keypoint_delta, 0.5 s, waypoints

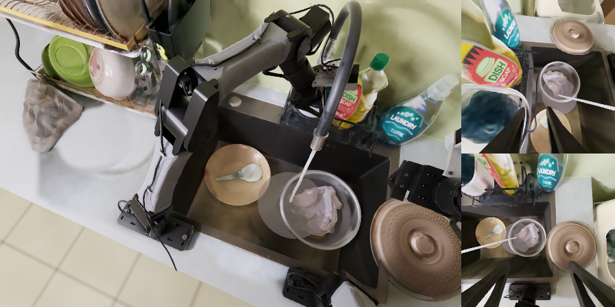R 362 454 147, 17 89 43, 93 1 -38, 92. L 231 518 381, 62 75 -25, -32 -6 -95, 35. Camera 907, 1 90 43, 100 -1 0

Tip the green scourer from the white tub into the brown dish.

R500500500496500502504500499 L501514502502504511496503504
